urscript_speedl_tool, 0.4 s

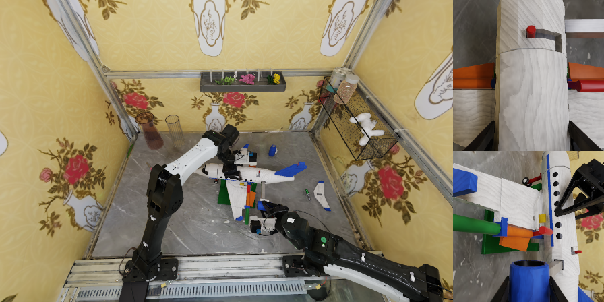R 147 703 297, -48 41 78, 8 -86 51, 36. L 58 694 458, 51 86 -6, -13 1 -99, 68. Camera 849, 0 77 64, 100 0 0

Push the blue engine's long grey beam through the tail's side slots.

speedl(in_tool([-0.004, 0.008, 0.007, 0.00, 0.00, 0.00]), a=5) # right
rq_move(194) # right
speedl(in_tool([-0.001, 0.000, -0.001, 0.00, 0.00, 0.00]), a=5) # left
rq_move(108) # left
